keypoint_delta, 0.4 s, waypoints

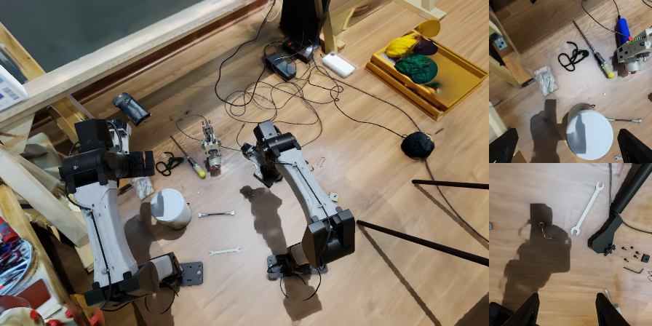R 75 792 366, -2 99 13, 65 -9 75, 55. L -317 648 336, -5 88 48, 100 1 9, 95. Camera 954, -1 89 46, 100 1 0

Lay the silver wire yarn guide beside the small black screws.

R436591515543495457472508473
